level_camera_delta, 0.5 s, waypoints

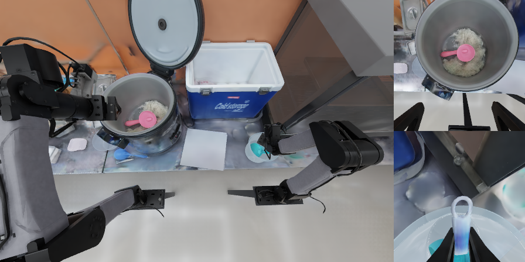R 425 764 274, 39 80 45, 83 -10 -55, 19. L -298 388 240, -3 88 47, 100 1 5, 92. Camera 882, 1 92 40, 100 -1 0

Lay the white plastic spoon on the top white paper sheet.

R502404503500500500495 L500500500500500500501
